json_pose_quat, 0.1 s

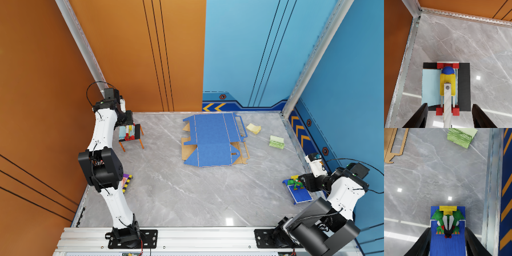R 214 -446 125, 60 10 -80, 17 -98 1, 45. L 486 398 203, 49 8 -87, 16 -99 0, 55. Camera -135 49 875, 65 1 -76, 0 -100 -1
{"right": {"position": [0.214, -0.446, 0.125], "rotation": [0.023, -0.944, -0.084, -0.317], "gripper": 0.045}, "left": {"position": [0.486, 0.398, 0.203], "rotation": [0.020, -0.963, -0.080, -0.258], "gripper": 0.055}}

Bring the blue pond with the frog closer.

{"right": {"position": [0.214, -0.447, 0.106], "rotation": [0.023, -0.949, -0.075, -0.305], "gripper": 0.046}, "left": {"rotation": [0.020, -0.963, -0.081, -0.257], "gripper": 0.056}}
